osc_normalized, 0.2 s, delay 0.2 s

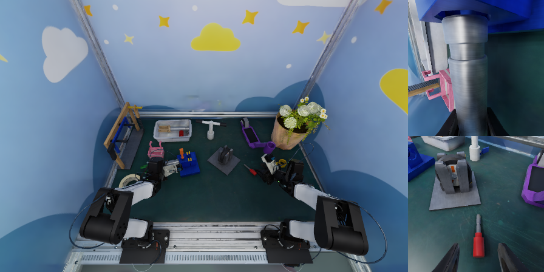R 307 -242 89, 68 56 -48, 64 -77 0, 43. L 338 280 59, 79 8 -61, -59 -18 -79, 31. Camera -142 54 870, 65 0 -76, 0 -100 0

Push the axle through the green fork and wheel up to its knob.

[0.000, 0.000, 0.000, 0.000, 0.000, 0.000, 0.10, -0.031, 0.027, 0.246, -0.136, 0.006, -0.020, 0.57]
